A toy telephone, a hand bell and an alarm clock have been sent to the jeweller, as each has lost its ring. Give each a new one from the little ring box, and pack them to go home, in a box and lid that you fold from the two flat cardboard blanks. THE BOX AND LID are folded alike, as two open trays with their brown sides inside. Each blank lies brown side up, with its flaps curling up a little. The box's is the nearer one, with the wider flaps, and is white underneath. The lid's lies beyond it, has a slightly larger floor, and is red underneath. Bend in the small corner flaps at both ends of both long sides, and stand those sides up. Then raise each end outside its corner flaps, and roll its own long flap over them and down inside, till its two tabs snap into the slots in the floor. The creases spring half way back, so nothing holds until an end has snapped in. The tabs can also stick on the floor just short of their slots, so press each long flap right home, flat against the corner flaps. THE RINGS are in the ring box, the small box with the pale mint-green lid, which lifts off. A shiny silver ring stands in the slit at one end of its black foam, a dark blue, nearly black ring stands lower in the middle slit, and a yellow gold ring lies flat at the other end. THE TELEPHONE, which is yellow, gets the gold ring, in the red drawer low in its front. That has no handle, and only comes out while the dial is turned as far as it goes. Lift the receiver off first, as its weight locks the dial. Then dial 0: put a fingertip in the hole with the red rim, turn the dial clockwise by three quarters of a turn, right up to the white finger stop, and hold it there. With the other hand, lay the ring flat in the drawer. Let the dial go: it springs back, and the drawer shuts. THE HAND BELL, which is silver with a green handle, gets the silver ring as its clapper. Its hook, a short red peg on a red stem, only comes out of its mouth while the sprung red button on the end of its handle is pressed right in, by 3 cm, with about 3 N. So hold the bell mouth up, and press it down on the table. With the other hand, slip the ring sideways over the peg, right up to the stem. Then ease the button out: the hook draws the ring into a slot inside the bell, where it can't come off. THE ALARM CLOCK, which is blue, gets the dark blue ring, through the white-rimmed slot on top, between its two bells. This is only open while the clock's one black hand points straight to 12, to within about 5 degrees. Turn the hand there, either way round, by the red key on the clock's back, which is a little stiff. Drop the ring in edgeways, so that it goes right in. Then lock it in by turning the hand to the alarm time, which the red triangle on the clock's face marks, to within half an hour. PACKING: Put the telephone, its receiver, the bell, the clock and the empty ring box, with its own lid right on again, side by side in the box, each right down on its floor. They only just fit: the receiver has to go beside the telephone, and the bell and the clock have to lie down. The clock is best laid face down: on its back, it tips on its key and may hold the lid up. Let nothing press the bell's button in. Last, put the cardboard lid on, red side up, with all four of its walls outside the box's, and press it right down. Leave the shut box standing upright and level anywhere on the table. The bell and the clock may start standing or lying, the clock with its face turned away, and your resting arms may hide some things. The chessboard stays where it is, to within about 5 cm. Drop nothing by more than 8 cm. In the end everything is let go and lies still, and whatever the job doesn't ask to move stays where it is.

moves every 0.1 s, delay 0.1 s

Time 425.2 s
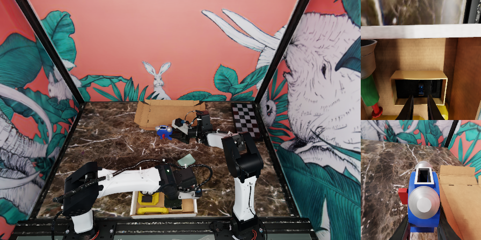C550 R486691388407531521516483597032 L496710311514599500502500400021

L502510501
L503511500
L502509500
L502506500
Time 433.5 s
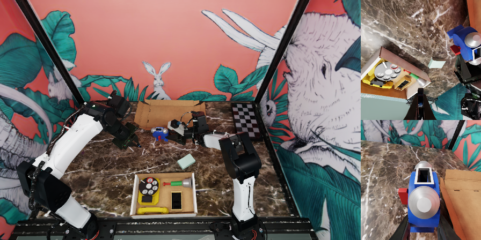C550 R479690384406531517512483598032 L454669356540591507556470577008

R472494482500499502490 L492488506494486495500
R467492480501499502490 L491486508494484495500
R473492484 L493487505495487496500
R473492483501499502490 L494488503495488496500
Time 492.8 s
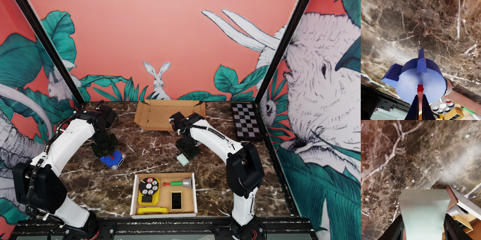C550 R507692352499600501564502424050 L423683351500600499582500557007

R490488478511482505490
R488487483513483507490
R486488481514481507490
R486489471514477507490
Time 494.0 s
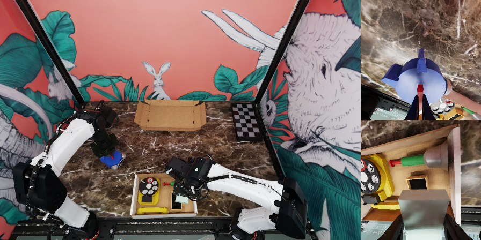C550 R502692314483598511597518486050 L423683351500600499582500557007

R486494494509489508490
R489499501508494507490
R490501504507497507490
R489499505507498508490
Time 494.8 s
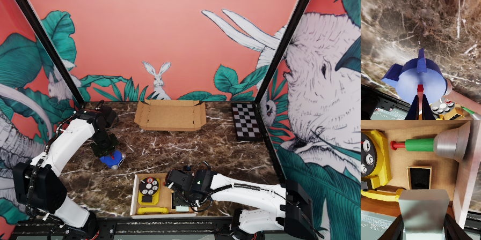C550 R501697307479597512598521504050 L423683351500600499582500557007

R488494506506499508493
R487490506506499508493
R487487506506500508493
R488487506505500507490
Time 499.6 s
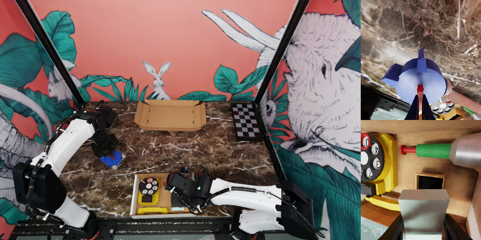C550 R497702309469594518595530508049 L423683351500600499582500557007

R505510500498500497493
R505510500498500497493
R505510499498500497493
R505510499498501497490
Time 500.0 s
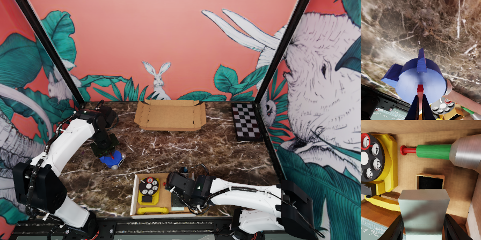C550 R496702309469593518595530509050 L423683351500600499582500557007

R505510499498501497490
R505510499498501497490
R505510499498501497490
R505510499498501497490
R505511499498501497490
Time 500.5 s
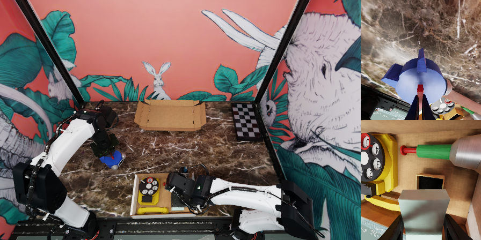C550 R496702309469593518595530509050 L423683351500600499582500557007

R505510499498501498504
R503505499
R500501500499500500490
hold
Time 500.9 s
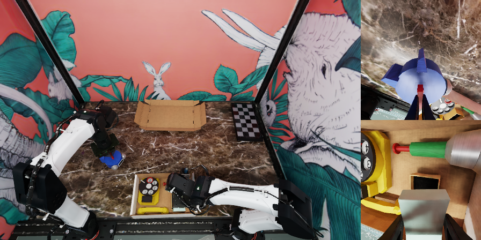C550 R498705309472594517596527508050 L423683351500600499582500557007

hold
hold
hold
hold
R499503499
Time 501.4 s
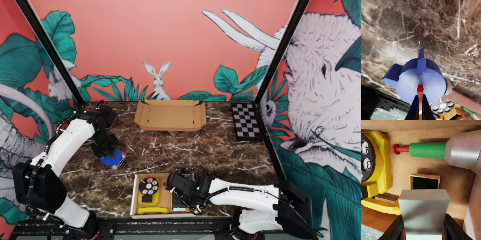C550 R498705309472594517596527508050 L423683351500600499582500557007

R499505499
R499507499
R500509499499500500504
R501511498499500500490
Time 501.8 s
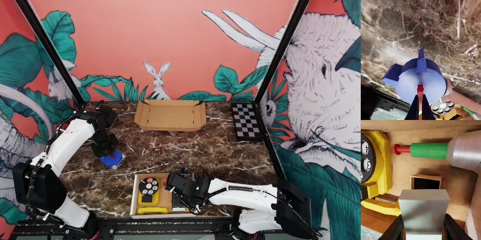C550 R497705310471594517596528508050 L423683351500600499582500557007

R501511498499500500493
R501508498500500500493
R500505499500500500493
R500503499
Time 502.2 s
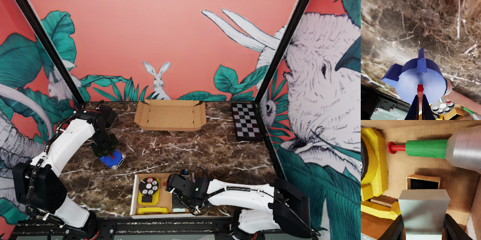C550 R498708310472594517596527508050 L423683351500600499582500557007

R501502499
R502503499
R502503499
R502502499
R502503498
R502503498
R502503498
R502503499
R502503499
R502502499
R502502499
R499502499
R495502499
R493502501
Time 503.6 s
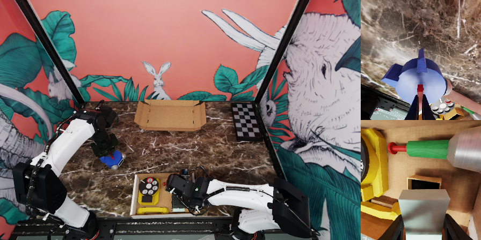C550 R497708310472594517596527508050 L423683351500600499582500557007

R491499504
R490495507
R491494510
R492495510500501500490
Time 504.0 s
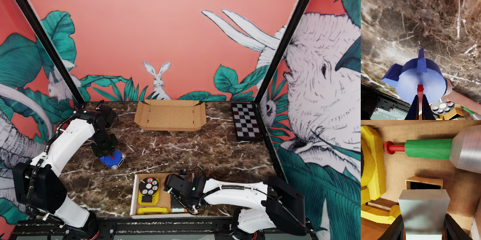C550 R496710310473595516596526508050 L423683351500600499582500557007

R492496510498500498490
R493497507497500495490
R496499504495500493490
R498500501494500491490
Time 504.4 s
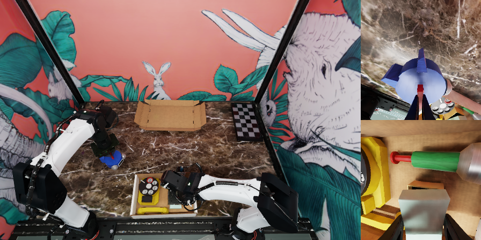C550 R494710313476596515597524506049 L423683351500600499582500557007

R500501501494501490504
R501501500493501489500
R502500500493501489490
R503502500493501489490
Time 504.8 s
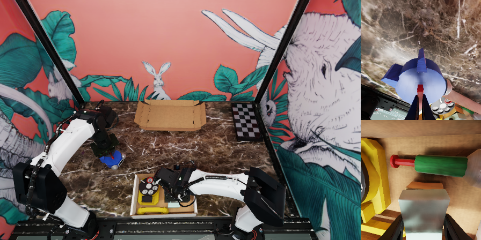C550 R492710315484598511599516504050 L423683351500600499582500557007

R504503499493501489490
R505504498492500488490
R505505498492500488504
R505502497494500491500
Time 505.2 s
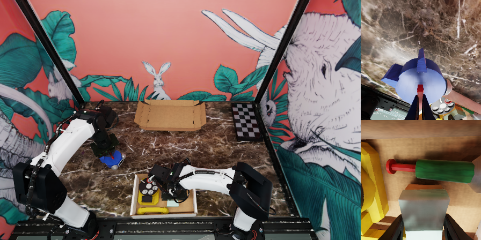C550 R491712316492599506600508503049 L423683351500600499582500557007

R506500496496500494490
R507497495497500496490
R505497496497500497490
R504497497498500498490
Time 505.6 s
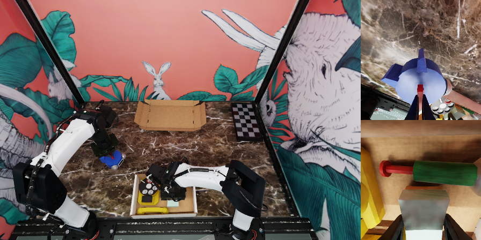C550 R491713316498600503600502503049 L423683351500600499582500557007

R503497498498500498504
R503497498
R503497498498500498490
R503497498
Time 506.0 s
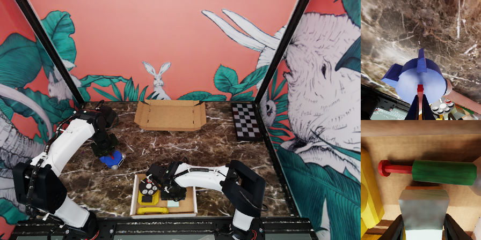C550 R491713316498600502600502503050 L423683351500600499582500557007

R503497498
R503497497
R503497497498500498504
R503497498
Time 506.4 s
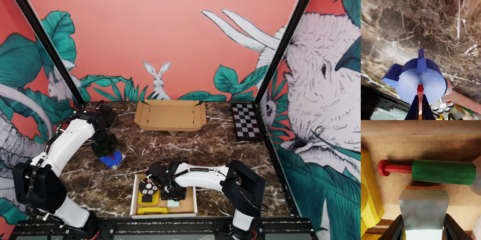C550 R492713316498600502600502503049 L423683351500600499582500557007

R503498498499500498490
R502498498
R502498498
R502498498
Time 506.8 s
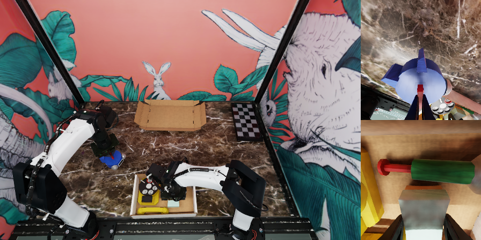C550 R492713315498600502600502503050 L423683351500600499582500557007

R502498499
R502498499499500499504
R502499499
R502499498499500499490
R502499498
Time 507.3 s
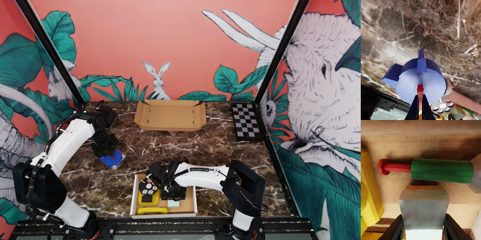C550 R492712315499600502600501503050 L423683351500600499582500557007

R502499499
R502499499
R502499499499500499504
R499499503
R496499508499501499490
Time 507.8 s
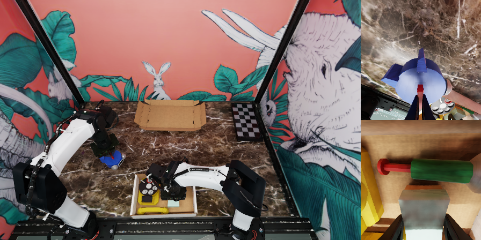C550 R492712315499600502600501503049 L423683351500600499582500557007

R489500508
R485501504
R485501500
R487500498499501499504
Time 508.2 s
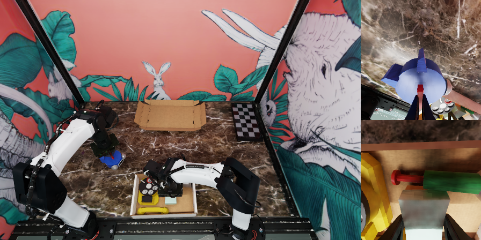C550 R489712318499600502600501502049 L423683351500600499582500557007

R489500496
R493500495499501499490
R494500496
R494501496
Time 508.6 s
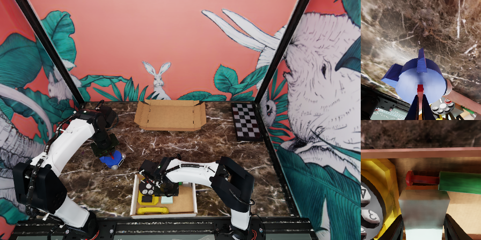C550 R485713319498600502600501502050 L423683351500600499582500557007

R491501496499501499504
R491501495
R493500495499501499490
R494500496
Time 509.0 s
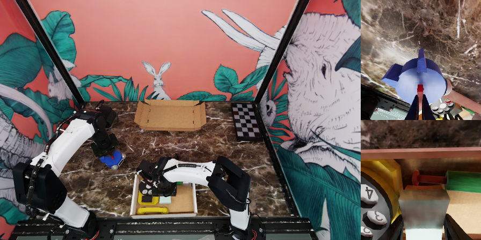C550 R483713319499600501600500502050 L423683351500600499582500557007

R495500497
R495501497500501501504
R494501497
R495501497500501501490
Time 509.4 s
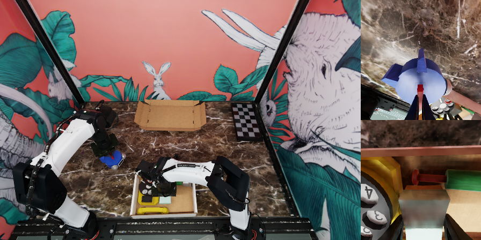C550 R483713319500600501600500502049 L423683351500600499582500557007

R495501497
R495501497
R495501497500501501504
R495501497
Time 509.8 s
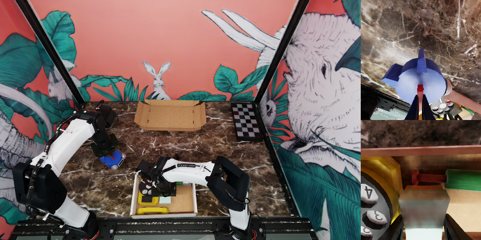C550 R483713319500600501600500501049 L423683351500600499582500557007

R495501498500500501490
R495501499
R495501499
R495501499500500501504
